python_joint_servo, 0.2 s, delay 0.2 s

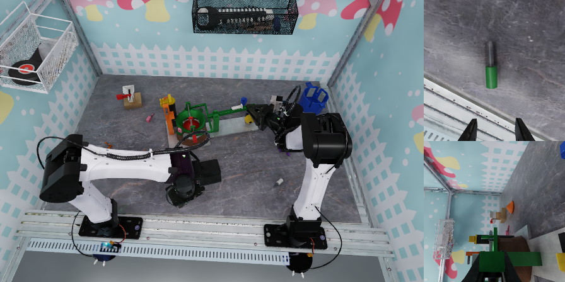R joints 3 115 46 63 -50 80, 448 -155 122, 60 80 -7, 3 -11 -99, 16. L joints -74 89 63 -63 -5 -109, 87 55 80, 8 2 -100, 58 -82 3, 36. Camera -198 -32 845, 56 2 -83, 5 -100 1
right.servo_j([0.045, 2.010, 0.795, 1.106, -0.880, 1.392])
right.gripper.move(0.016)
left.servo_j([-1.294, 1.556, 1.097, -1.105, -0.092, -1.909])
left.gripper.move(0.036)

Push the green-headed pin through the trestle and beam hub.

right.gripper.move(0.000)
left.servo_j([-1.293, 1.579, 1.078, -1.105, -0.112, -1.910])
